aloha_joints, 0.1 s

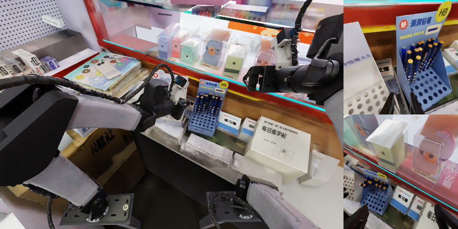R joints -18 53 65 -49 -14 -11, 277 -276 196, 82 0 -58, 0 -100 0, 93. L joints -36 91 41 26 11 2, 341 -64 37, 61 -69 -39, -74 -68 4, 23. Camera -82 2 454, 65 -2 -76, -2 -100 1
[-0.634, 1.589, 0.723, 0.456, 0.191, 0.033, 0.25, -0.310, 0.917, 1.133, -0.850, -0.252, -0.188, 1.00]

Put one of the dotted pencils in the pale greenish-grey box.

[-0.644, 1.578, 0.714, 0.529, 0.222, 0.025, 0.26, -0.310, 0.917, 1.133, -0.850, -0.252, -0.188, 1.00]
